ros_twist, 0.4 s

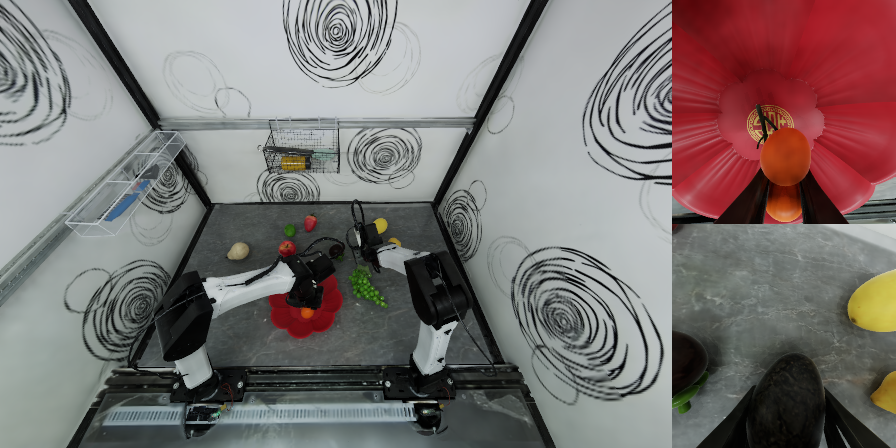R 441 -179 31, 58 9 -81, 29 -95 10, 60. L 217 25 54, 4 -4 -100, -15 -99 3, 25. Camera -57 -60 799, 64 -1 -77, -1 -100 0

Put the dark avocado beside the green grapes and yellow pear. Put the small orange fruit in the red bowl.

right_twist: {linear: {x: 0.000, y: 0.000, z: -0.002}, angular: {x: 0.00, y: 0.00, z: 0.00}}
right_gripper: {position: 0.025}
left_twist: {linear: {x: 0.000, y: 0.000, z: -0.001}, angular: {x: 0.00, y: 0.01, z: 0.00}}
left_gripper: {position: 0.000}
